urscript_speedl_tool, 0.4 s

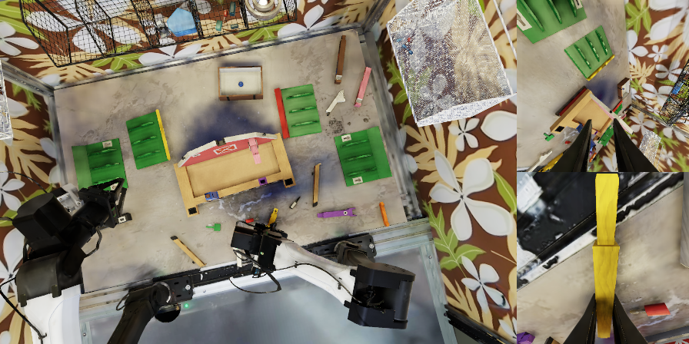R 31 852 -136, 0 100 0, -94 0 34, 17. L -347 639 16, 17 74 65, 16 -67 73, 29. Camera 867, 0 100 8, 100 0 0

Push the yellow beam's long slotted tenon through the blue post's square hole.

speedl(in_tool([-0.031, 0.016, -0.120, -0.19, -0.07, 0.06]), a=5) # right
rq_move(255) # right
speedl(in_tool([-0.015, 0.007, -0.002, -0.01, -0.03, 0.10]), a=5) # left
rq_move(173) # left
